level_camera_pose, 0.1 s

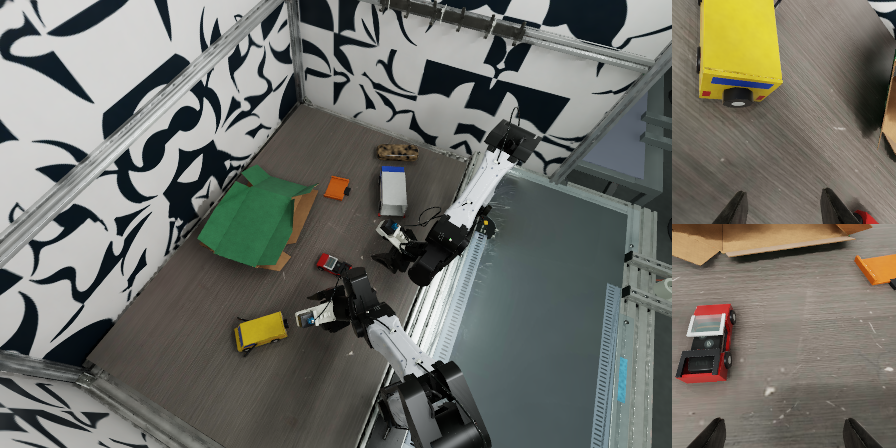R 131 861 422, -72 57 40, 49 1 87, 70. L -55 869 254, -73 64 23, -16 -49 86, 47. Camera 944, 0 87 50, 100 0 0
R533715355428557540549501587070 L486717313427564523484451586047

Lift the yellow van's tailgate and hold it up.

R528715347422547542548502588070 L484715311420555522481440578046
